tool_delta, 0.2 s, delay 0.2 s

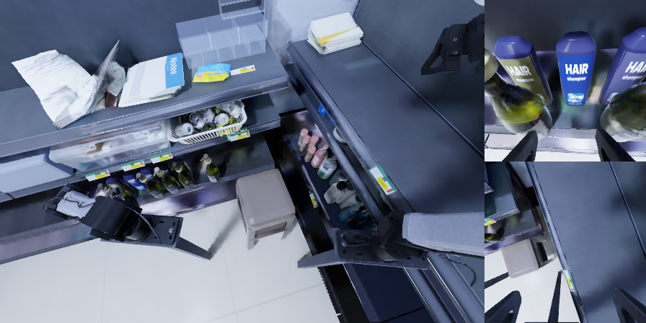R 381 247 332, 5 88 48, 100 -2 -6, 92. L -621 925 337, -30 47 83, 95 4 32, 58. Camera 1078, -4 87 50, 100 5 0

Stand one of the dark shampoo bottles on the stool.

R500500500 L512510503493507496501
